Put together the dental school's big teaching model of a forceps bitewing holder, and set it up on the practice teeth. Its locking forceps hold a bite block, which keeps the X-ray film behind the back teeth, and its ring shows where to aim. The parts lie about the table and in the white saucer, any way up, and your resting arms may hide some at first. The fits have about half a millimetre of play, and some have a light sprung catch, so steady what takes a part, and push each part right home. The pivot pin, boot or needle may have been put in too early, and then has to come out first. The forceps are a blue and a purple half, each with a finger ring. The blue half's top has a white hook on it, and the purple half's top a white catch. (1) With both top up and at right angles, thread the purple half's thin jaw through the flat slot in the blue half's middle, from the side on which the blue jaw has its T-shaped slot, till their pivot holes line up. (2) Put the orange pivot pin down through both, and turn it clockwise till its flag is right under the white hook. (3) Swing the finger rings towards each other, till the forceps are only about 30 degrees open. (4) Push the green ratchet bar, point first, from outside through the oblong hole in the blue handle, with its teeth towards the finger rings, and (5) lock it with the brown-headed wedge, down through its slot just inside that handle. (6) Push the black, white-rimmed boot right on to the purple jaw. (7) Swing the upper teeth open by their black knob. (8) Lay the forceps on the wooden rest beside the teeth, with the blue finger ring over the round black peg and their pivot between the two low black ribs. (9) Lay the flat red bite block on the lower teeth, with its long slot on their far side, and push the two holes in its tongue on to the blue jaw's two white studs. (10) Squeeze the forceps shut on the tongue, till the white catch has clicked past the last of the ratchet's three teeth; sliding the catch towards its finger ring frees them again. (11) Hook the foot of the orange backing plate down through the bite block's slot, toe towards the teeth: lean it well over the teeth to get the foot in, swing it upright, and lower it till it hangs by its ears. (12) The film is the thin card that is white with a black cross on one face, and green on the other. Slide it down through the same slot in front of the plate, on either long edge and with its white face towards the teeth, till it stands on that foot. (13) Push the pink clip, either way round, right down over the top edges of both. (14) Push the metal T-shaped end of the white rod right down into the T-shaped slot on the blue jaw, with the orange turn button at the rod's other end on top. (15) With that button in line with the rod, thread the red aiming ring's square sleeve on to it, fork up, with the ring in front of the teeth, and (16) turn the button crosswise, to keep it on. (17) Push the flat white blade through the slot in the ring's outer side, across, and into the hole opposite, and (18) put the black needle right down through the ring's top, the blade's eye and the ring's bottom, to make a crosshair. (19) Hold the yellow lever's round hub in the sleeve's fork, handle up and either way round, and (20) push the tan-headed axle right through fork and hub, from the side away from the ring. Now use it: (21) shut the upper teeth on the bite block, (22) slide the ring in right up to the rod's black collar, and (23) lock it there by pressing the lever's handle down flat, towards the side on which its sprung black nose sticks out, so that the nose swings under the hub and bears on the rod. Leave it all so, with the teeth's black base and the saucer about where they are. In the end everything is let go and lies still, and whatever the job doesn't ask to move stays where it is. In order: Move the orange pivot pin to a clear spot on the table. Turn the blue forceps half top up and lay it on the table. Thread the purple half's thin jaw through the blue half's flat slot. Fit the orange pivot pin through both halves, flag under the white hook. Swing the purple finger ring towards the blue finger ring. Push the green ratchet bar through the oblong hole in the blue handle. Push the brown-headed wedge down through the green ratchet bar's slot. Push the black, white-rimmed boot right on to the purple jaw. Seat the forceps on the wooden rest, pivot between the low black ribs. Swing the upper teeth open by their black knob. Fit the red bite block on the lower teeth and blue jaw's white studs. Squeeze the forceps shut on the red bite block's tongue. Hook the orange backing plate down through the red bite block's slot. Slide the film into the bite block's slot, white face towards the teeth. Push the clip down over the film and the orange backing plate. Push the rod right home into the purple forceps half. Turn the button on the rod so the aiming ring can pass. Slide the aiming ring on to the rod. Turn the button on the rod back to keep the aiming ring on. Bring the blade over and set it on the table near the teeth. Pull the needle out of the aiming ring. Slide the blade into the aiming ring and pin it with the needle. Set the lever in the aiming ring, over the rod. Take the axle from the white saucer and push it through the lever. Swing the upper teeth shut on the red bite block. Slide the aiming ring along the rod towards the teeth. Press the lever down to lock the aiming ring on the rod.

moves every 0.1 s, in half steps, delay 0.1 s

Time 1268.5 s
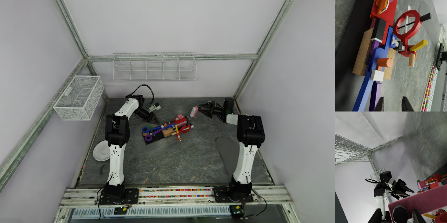C551 R558683405406506533494593465037 L479689380574564481544432441022

R496508507
R494510506
R494510506
R495508504
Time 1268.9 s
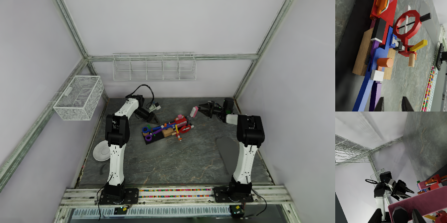C551 R558683406406506533494593465037 L479689380574564481544432441022

R496506502
hold
hold
hold
